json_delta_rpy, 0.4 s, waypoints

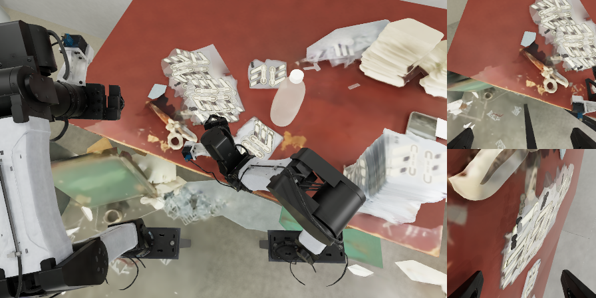R 340 32 53, 81 23 -53, 49 23 84, 77. L 280 272 307, 46 -1 -89, -3 -100 0, 95. Camera 2 -6 807, 34 2 -94, 2 -100 -1

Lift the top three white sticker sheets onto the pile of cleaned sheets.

{"right": {"position": {"x": -22.9, "y": -16.1, "z": 119.3}, "rotation": {"roll": 6.4, "pitch": -6.6, "yaw": -6.5}, "grip": 0.89}, "left": {"position": {"x": 0.0, "y": -0.1, "z": 0.1}}}
